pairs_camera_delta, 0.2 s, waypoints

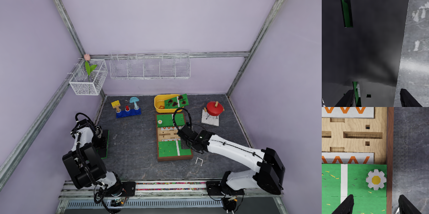R 166 219 812, -2 24 97, 100 -6 4, 55. L -381 260 839, -3 59 81, 99 -12 13, 59. Camera 877, -1 -64 -77

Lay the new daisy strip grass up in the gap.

R: position x=+1 y=-4 z=-11 rotation rx=+0.6 ry=-0.5 rz=+0.2 grip=+1 | L: position x=+1 y=+4 z=+0 rotation rx=-0.8 ry=+0.1 rz=+0.1 grip=+1
